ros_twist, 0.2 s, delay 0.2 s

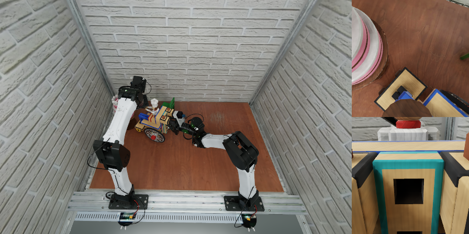R 395 115 199, 37 93 4, 93 -37 0, 31. L 455 278 273, 54 20 -82, 34 -94 0, 21. Camera -115 67 889, 62 0 -79, 1 -100 1

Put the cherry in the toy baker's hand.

right_twist: {linear: {x: 0.000, y: 0.000, z: 0.000}, angular: {x: 0.00, y: 0.00, z: 0.00}}
right_gripper: {position: 0.000}
left_twist: {linear: {x: 0.001, y: 0.001, z: -0.002}, angular: {x: 0.00, y: 0.00, z: 0.00}}
left_gripper: {position: 0.016}
